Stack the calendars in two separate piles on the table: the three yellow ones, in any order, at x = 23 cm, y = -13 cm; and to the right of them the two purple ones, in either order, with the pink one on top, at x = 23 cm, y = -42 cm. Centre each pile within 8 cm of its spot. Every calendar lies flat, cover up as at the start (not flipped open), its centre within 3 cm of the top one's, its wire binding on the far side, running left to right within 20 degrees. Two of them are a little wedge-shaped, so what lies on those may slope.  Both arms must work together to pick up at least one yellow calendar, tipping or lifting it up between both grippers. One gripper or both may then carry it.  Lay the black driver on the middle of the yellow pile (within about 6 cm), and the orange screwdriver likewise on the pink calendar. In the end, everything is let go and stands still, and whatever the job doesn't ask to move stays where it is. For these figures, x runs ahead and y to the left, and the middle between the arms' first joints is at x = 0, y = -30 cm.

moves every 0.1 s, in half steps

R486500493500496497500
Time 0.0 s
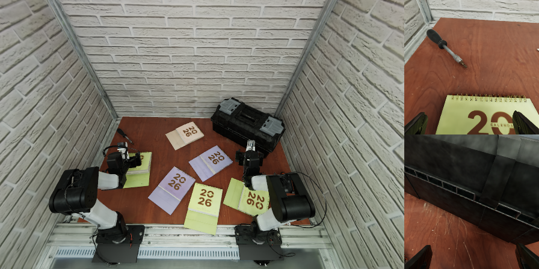C551 R569697381521540589598489482094 L402704380489547588599500513093

R473500484500494494500
R437502465500486484492
R410498449501480477492
R383488433506472468488
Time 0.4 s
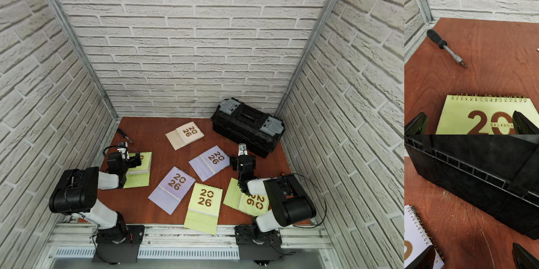C551 R556699375512541590598483494085 L402704380489547588599500513093

R372484424508472464492
R369484418508472458488
R372484418510474457492
R379490417509478455488
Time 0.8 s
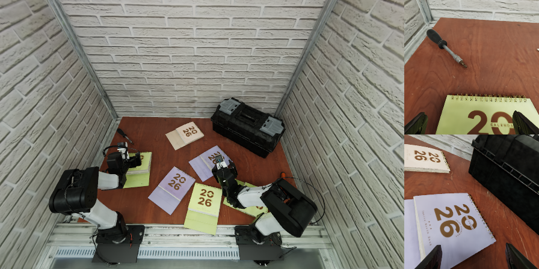C551 R529698361496537593592465518070 L402704380489547588599500513093

R382494417507480454492
R377494424507480454488
R376494425507478454492
R377496424507478454488
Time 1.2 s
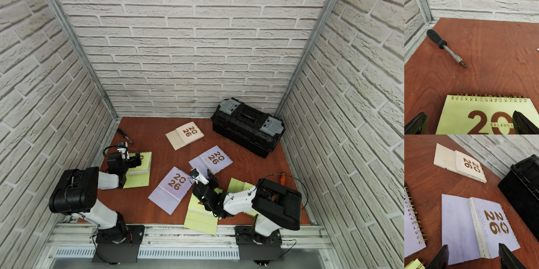C551 R503698346484537592577447535055 L402704380489547588599500513093

R376500422506476452492
R373502422507474451488
R373504422506474449492
R373506422508472448488
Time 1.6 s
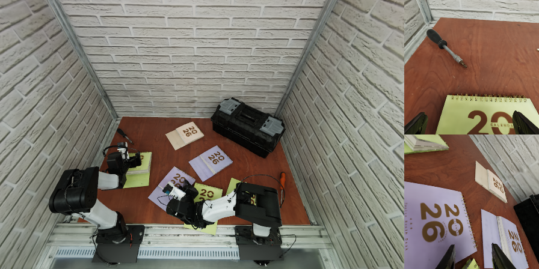C551 R478698332474539588558433547040 L402704380489547588599500513093

R372506421508470448492
R396522448507476454493
R418538476507482459500
R461544505506490471500
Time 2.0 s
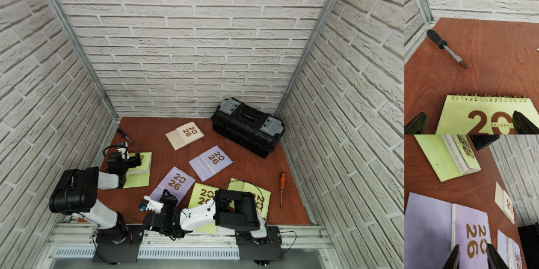C551 R458701323469542585538423552031 L402704380489547588599500513093

R485542519506496479500
R496522517504498489500
R495508512
R495502507
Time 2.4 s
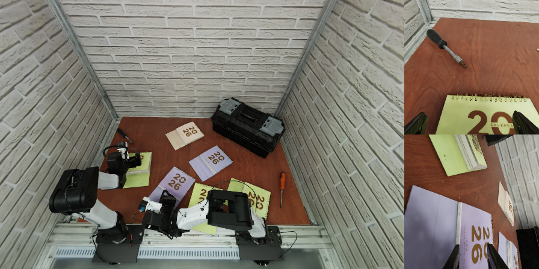C551 R458704324470543585531420551031 L402705380489547588599500513093

R494500505
R497502505
R497502505
R498502504
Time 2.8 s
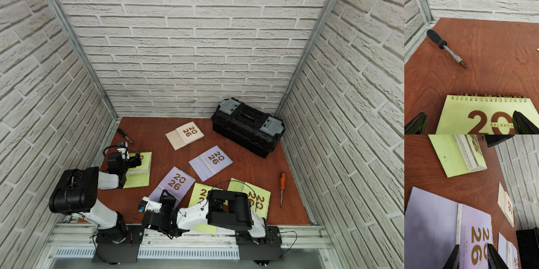C551 R457704324470543585531420551031 L402705380489547588599500513093

R498502504
hold
hold
R497498500
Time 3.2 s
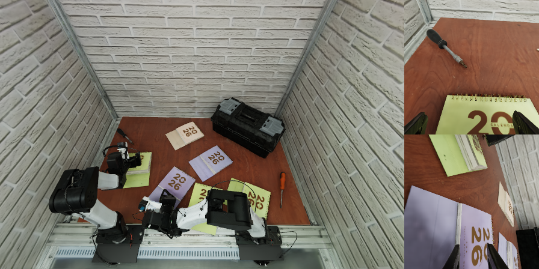C551 R457705325470543585531420551031 L402705380489547588599500513093

hold
hold
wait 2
R501514502 L502496496498504507500
R504530505 L505494493498508513500
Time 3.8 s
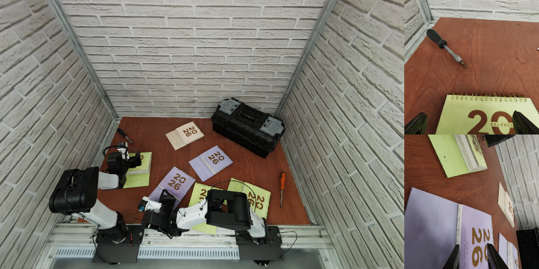C551 R457705325470543585532420551031 L402705380489547587599501512093

R508548509500502500500 L511484482492516531491
R515562514 L517474471490524546491
R520556514 L525468459486536563484
R522546516 L526472448480542574489
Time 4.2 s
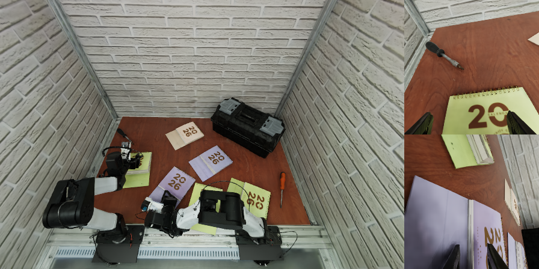C551 R458713327471543586532420551031 L405699376490547588598521499078

R514524509 L524484436473546582483
R511516506 L526494429472548586488
R513518502 L523506424469550589483
R513518499498500494500 L519514419469550589489
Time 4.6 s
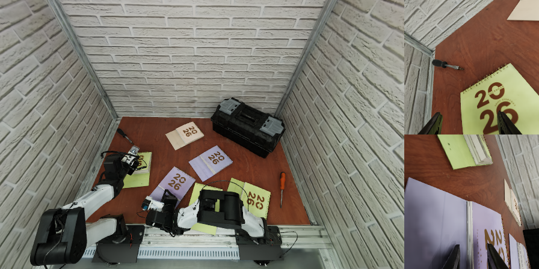C551 R457713328470541586534421550031 L409693367492549587579557475057

R514518498498500494500 L514518419469550589484
R514518498498500494500 L513518417469552589489
R517516504498500494500 L511524419469552589484
R519516510498500494500 L510528420467554587489
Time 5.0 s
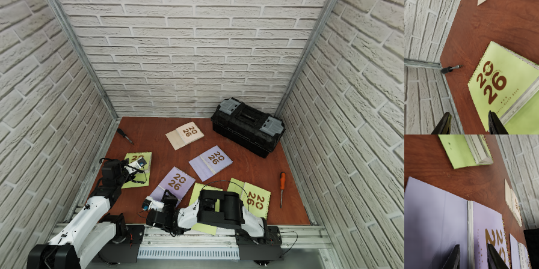C551 R458714328470541586535421551031 L412691356492553585541579455037

R524514516498500494500 L504552441470544572490
R527512522498500491500 L498570464474534558500
R529512527499500490500 L495568486481522536500
R535510533499502487500 L496552501489512521500
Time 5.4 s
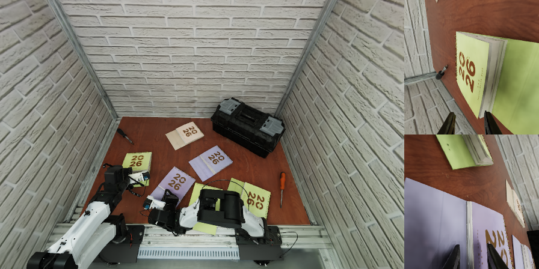C551 R458714329467541585537423552031 L412701350491563578511578438031

R537508534501502486500 L499512514502506511500
R539504532500502484500 L500490518510504505500
R537498526500502484500 L499482514511502504500
R534492521501502483500 L499488508508500501500
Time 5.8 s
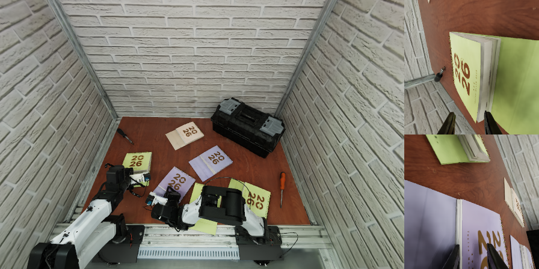C551 R460714333468542585537423552031 L412703351490562578507578438031

R529480515500502484500 L500492506
R526470512501502486500 L500494506
R527458516502502487500 L498494504
R526448517503502492500 L500496503
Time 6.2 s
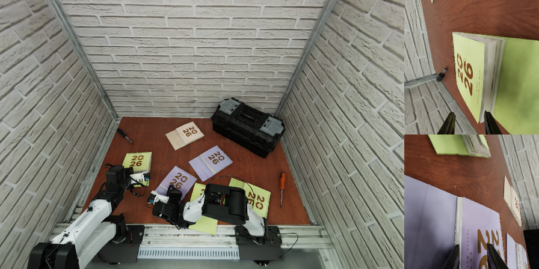C551 R463713334470544584532421553031 L412702352490561579507580440031

R524430527503502497493
R522416537504502502493
R519414539504502505473
R516424534503500503476
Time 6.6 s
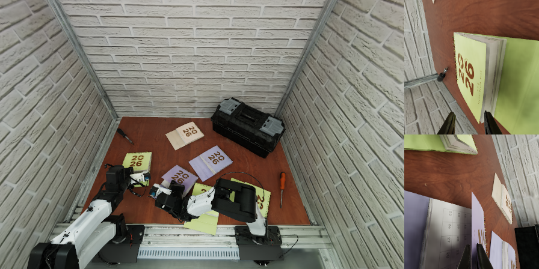C551 R467703341473543586533420550006 L412702352490560579507580440031

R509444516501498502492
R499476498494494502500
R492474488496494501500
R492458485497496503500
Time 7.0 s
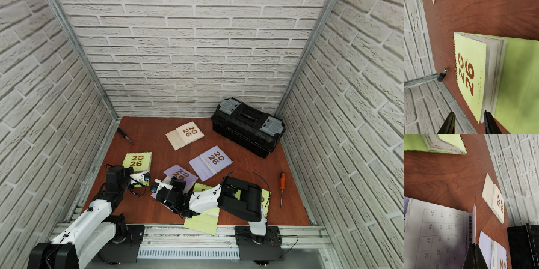C551 R468700343474542587532419549002 L412702352490560579507580440031

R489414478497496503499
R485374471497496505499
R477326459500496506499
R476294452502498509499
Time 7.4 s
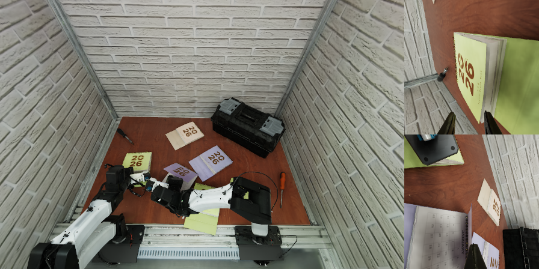C551 R464685339471545585531420552000 L412702352490560579507580440031

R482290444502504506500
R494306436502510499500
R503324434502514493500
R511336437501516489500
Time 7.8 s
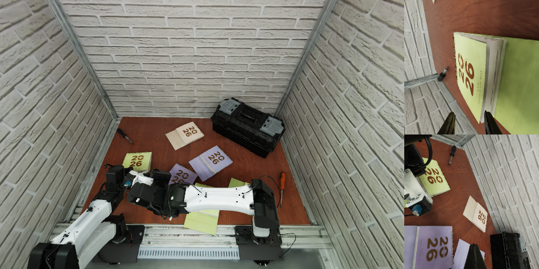C551 R456651329467542585538424552000 L412702352490560579507580440031

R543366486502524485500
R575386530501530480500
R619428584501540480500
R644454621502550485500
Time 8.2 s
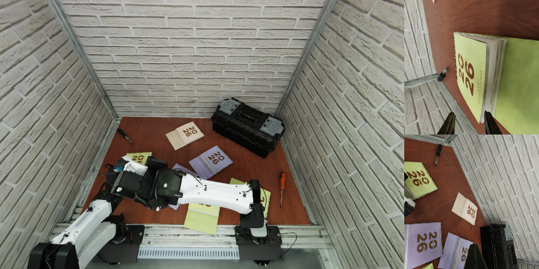C551 R461635333480544587542423549000 L412702352490560579507580440031

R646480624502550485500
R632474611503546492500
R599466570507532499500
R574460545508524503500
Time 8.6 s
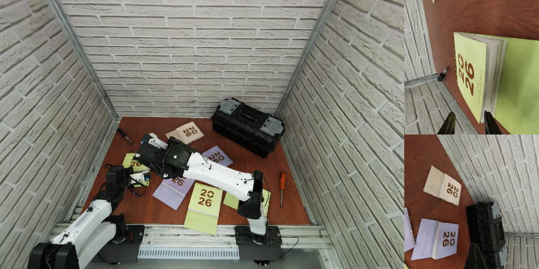C551 R478637353504547588546421540000 L412702352490560579507580440031

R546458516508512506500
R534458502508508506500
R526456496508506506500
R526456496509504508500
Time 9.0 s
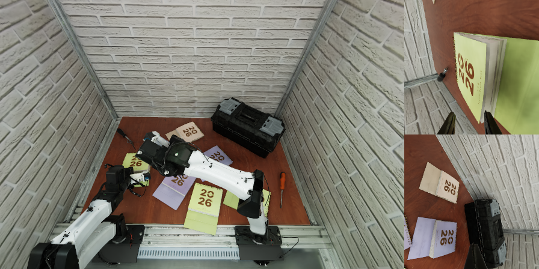C551 R480637354506547588546420539000 L412702352490560579507580440031

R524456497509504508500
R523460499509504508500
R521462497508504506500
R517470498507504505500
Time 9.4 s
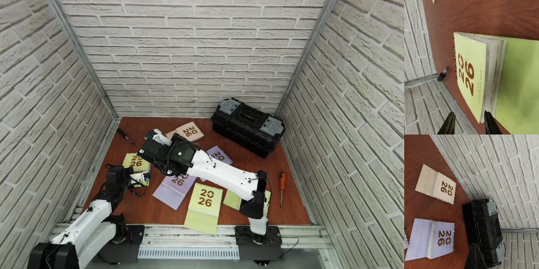C551 R482633354506544589548420536000 L412702352490560579507580440031

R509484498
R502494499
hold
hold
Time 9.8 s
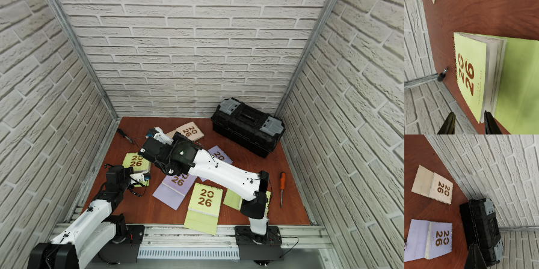C551 R483631354507543590549420534000 L412702352490560579507580440031

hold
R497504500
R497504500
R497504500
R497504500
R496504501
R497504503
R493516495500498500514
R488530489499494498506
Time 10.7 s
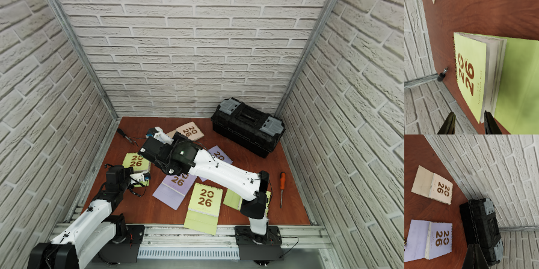C551 R483632354507543590549420534006 L412702352490560579507580440031

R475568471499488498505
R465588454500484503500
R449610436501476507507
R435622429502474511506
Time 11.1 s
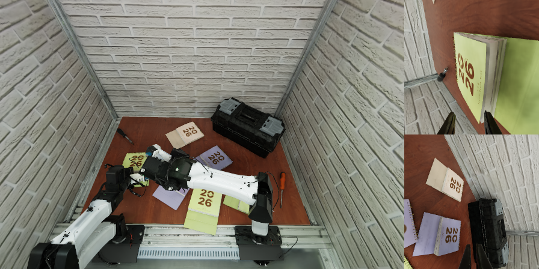C551 R480649346502544590541418540009 L412702352490560579507580440031

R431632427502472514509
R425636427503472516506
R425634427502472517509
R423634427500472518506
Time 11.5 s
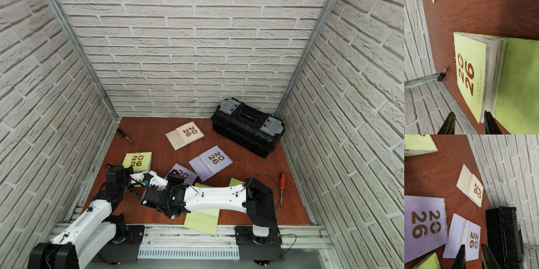C551 R472672334489544589536418545020 L412702352490560579507580440031

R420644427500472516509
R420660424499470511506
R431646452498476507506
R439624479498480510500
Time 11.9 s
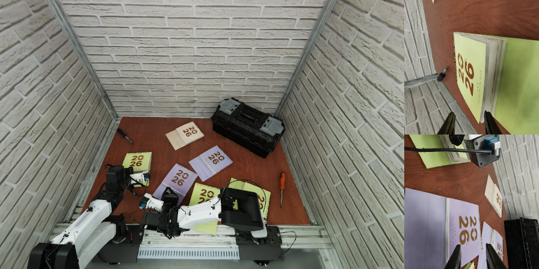C551 R463694324478543587531418548029 L412702352490560579507580440031

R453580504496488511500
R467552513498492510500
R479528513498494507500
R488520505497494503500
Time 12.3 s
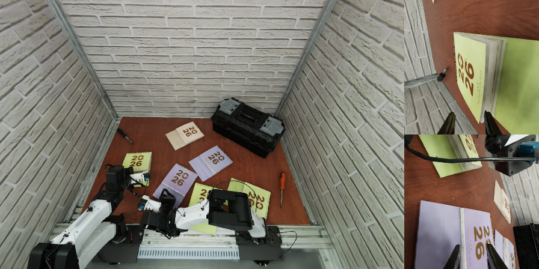C551 R457702325473542587534420549030 L412702352490560579507580440031

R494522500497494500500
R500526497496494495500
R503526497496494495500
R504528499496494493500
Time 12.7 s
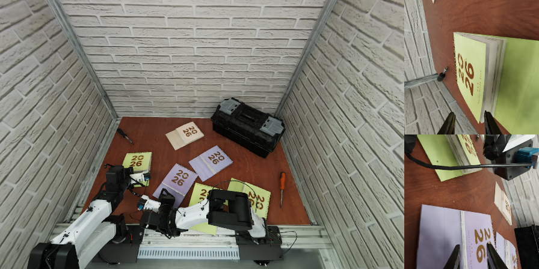C551 R457702325471542586535420550030 L412702352490560579507580440031

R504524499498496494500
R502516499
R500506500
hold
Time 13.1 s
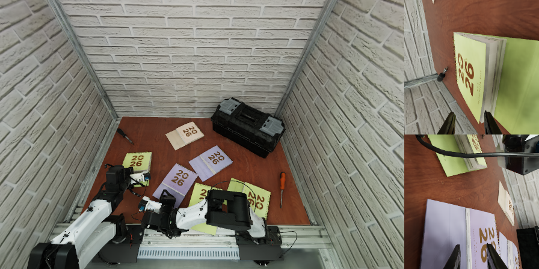C551 R457705325471543585532420551030 L412702352490560579507580440031

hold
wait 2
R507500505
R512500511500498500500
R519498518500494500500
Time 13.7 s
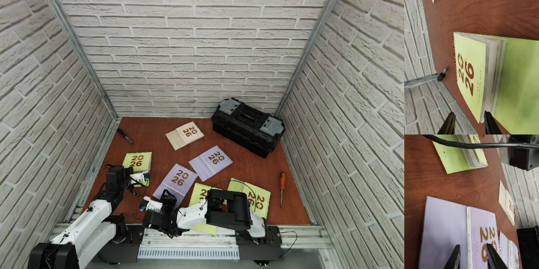C551 R458706325471543585531420551030 L412702352490560579507580440031

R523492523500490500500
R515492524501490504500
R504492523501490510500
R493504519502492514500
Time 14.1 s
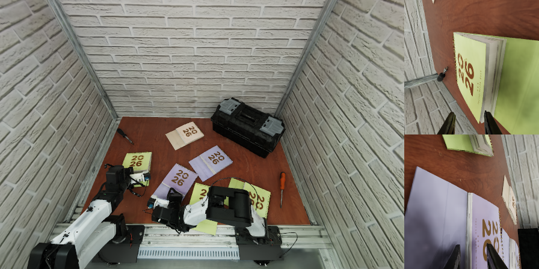C551 R464711329472546584525419552030 L412702352490560579507580440031

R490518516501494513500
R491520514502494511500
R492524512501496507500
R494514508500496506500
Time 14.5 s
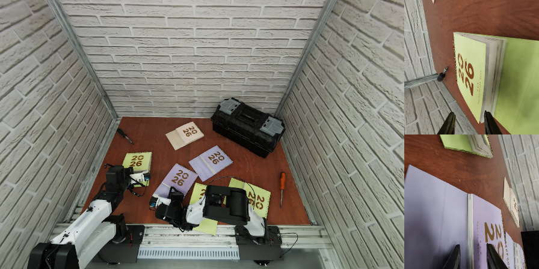C551 R464714332468542585529419552030 L412702352490560579507580440031

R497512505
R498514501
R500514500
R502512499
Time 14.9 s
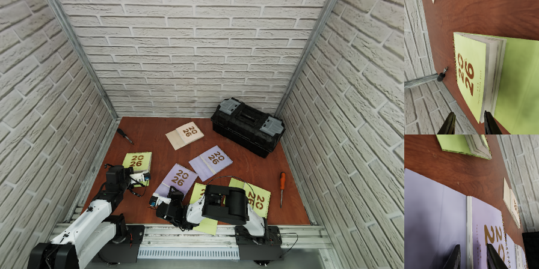C551 R464714333466542584530420552030 L412702352490560579507580440031

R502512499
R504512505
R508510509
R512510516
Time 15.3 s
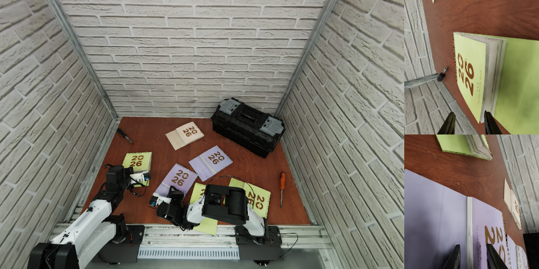C551 R464714333465542584530420552030 L412702352490560579507580440031

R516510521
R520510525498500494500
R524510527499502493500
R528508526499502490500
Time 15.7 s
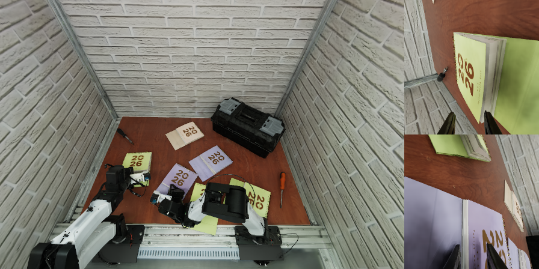C551 R463714336463542583532422554030 L412702352490560579507580440031

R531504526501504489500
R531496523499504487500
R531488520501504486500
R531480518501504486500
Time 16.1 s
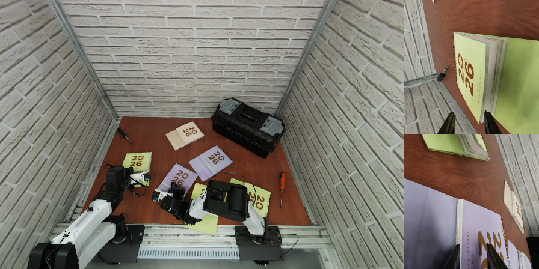C551 R464714338462543582531422555030 L412702352490560579507580440031

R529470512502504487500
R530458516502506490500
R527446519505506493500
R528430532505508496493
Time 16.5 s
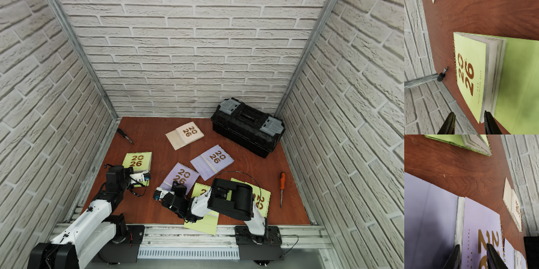C551 R467712339464546581526421556029 L412702352490560579507580440031

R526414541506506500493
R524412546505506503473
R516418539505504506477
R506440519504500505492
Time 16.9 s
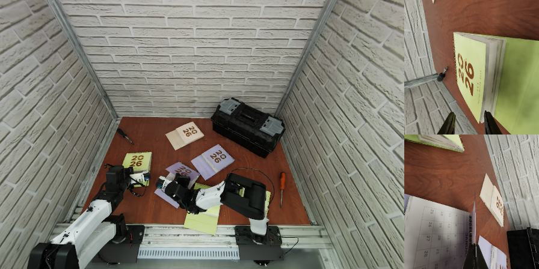C551 R472700348469542585531419551002 L412702352490560579507580440031

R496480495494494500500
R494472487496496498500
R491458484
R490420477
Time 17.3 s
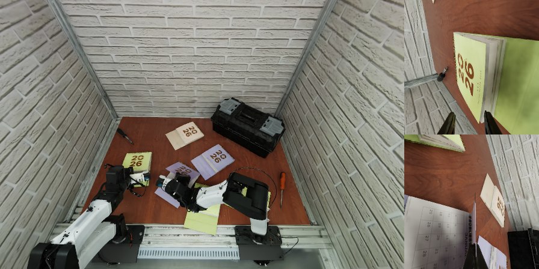C551 R472699348469544584529420553002 L412702352490560579507580440031

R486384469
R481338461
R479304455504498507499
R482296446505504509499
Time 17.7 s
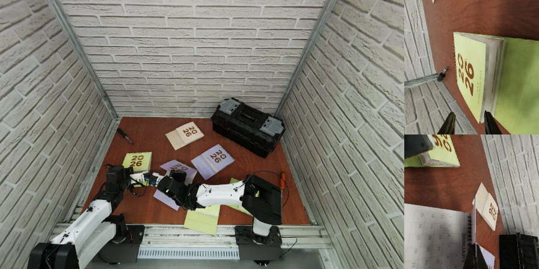C551 R468684344466546582526421555002 L412702352490560579507580440031

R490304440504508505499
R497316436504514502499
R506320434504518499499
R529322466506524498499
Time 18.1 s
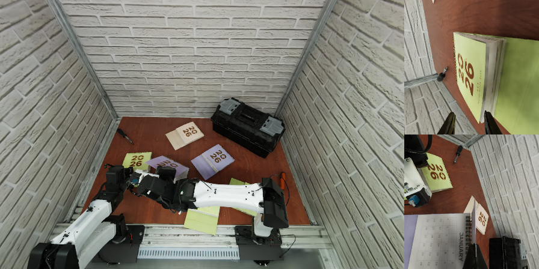C551 R459652331462545581529423557002 L412702352490560579507580440031

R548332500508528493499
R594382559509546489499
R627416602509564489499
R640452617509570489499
